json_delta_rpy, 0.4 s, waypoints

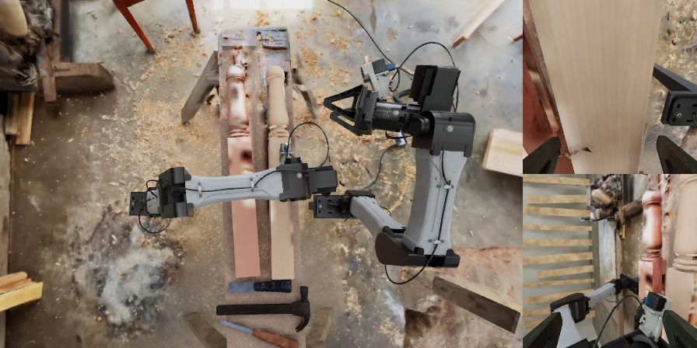R 213 -168 295, 25 88 -40, 1 -41 -91, 91. L 54 -83 77, 2 0 -100, 2 -100 0, 90. Camera 4 1 860, 11 -3 -99, 2 -100 3

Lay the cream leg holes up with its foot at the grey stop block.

{"right": {"position": {"x": -0.1, "y": 0.1, "z": 0.1}}, "left": {"position": {"x": -0.2, "y": 3.1, "z": -25.1}, "rotation": {"roll": 1.1, "pitch": 0.0, "yaw": 0.0}}}
